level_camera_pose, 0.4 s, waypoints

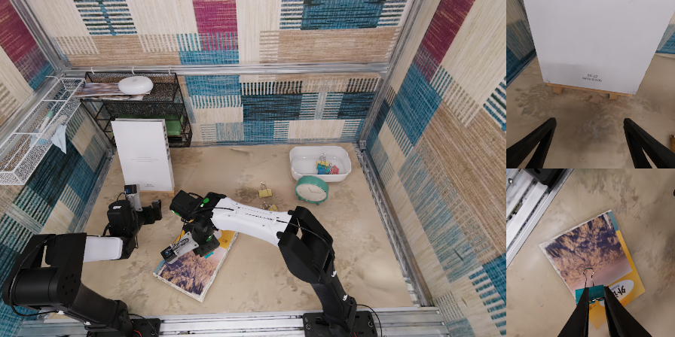R -189 773 317, -34 94 -6, -60 -16 78, 19. L -403 803 499, -6 47 88, 99 -4 9, 89. Camera 884, -2 77 63, 100 2 0
R453693329466594494440484578019 L399701375494547588599496509089

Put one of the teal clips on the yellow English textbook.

R453703329471595493439487578000
